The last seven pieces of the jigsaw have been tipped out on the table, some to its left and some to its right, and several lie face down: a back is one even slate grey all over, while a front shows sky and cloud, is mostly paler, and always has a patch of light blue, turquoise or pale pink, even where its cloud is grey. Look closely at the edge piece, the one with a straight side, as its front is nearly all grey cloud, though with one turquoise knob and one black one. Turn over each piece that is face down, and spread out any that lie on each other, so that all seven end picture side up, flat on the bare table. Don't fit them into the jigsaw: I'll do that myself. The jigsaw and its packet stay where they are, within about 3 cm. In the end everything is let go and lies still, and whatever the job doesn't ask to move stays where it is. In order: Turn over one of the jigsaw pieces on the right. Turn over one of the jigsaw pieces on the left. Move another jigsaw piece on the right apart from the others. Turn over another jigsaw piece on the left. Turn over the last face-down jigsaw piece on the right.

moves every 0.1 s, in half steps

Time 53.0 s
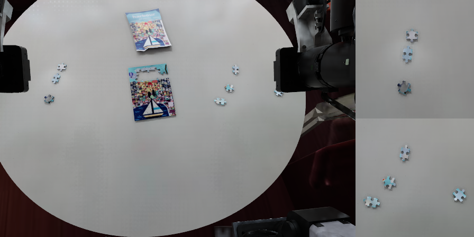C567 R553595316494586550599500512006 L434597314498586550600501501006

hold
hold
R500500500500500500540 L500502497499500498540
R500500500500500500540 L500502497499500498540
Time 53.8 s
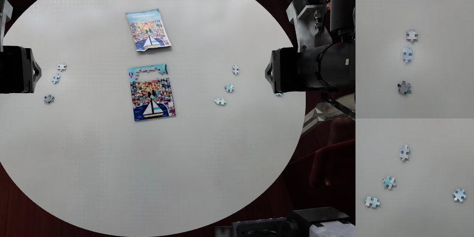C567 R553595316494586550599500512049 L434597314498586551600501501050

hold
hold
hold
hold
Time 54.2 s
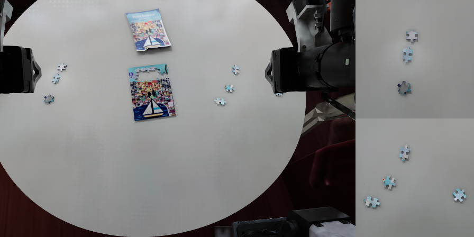C567 R553595316494586550599500512049 L434597314498586551600501501050

hold
hold
hold
hold
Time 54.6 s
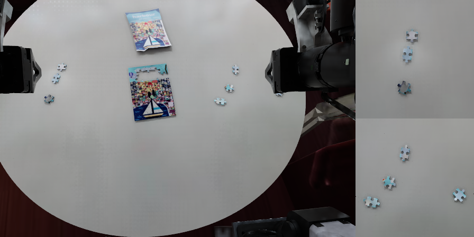C567 R553595316494586550599500512049 L434597314498586551600501501050

hold
hold
hold
hold
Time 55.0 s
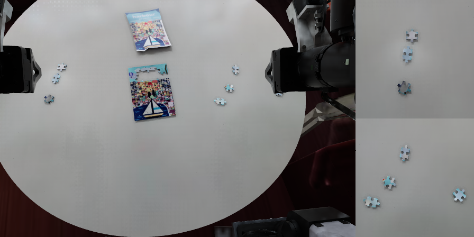C567 R553595316494586550599500512049 L434597314498586551600501501050

done
